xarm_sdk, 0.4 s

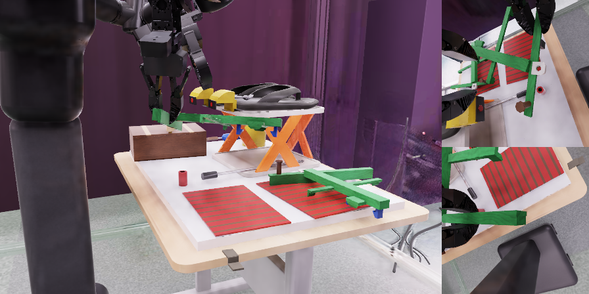R 210 -138 194, 2 19 -98, -90 44 6, 17. L 339 -47 255, 24 -41 -88, 33 89 -32, 49. Camera 0 -954 336, 37 90 -24, 92 -38 0
right.set_servo_cartesian([209.9, -138.3, 194.2, 176.5, 10.2, -116.8])
right.set_gripper_position(153)
left.set_servo_cartesian([339.1, -46.9, 255.0, -160.0, 20.2, 167.0])
left.set_gripper_position(443)

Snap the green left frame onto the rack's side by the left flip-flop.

right.set_servo_cartesian([209.7, -138.6, 194.5, 176.5, 10.2, -116.7])
right.set_gripper_position(0)
left.set_servo_cartesian([354.0, -96.5, 239.8, -160.5, 27.7, 159.3])
left.set_gripper_position(454)
